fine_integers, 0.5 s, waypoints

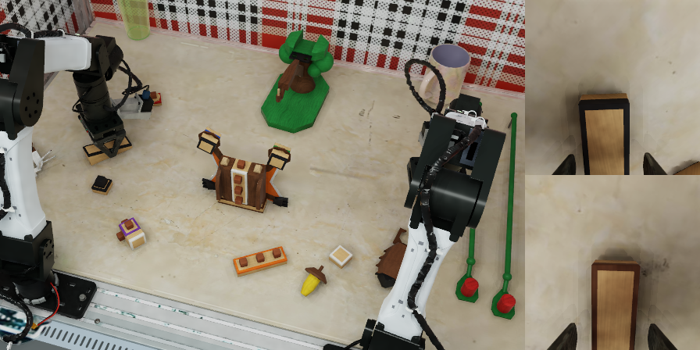R 395 -339 25, 24 7 -97, 29 -96 0, 53. L 335 327 26, -3 0 -100, -68 -74 2, 53. Camera -397 -216 952, 62 17 -77, 27 -96 0
39471,-33879,2545,-30468,-4432,-3904,5303,33492,32711,2618,29154,-11348,-463,5279

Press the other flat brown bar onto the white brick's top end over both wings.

39771,-33842,1842,-30508,-4142,-4015,5372,33758,32798,1868,29419,-11156,-322,5352
